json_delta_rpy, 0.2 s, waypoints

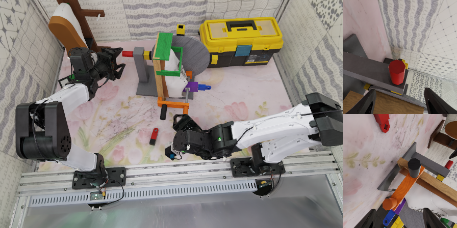R 147 -24 139, 79 32 -53, 28 57 77, 65. L 424 199 204, 77 -56 -29, 31 -6 95, 67. Camera -192 26 833, 48 -2 -88, -7 -100 -2

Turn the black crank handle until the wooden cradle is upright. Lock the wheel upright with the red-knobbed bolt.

{"right": {"position": {"x": -2.4, "y": 30.1, "z": 7.9}, "rotation": {"roll": -8.8, "pitch": -2.8, "yaw": 7.2}, "grip": 0.70}, "left": {"rotation": {"roll": 0.1, "pitch": 0.1, "yaw": -0.1}}}
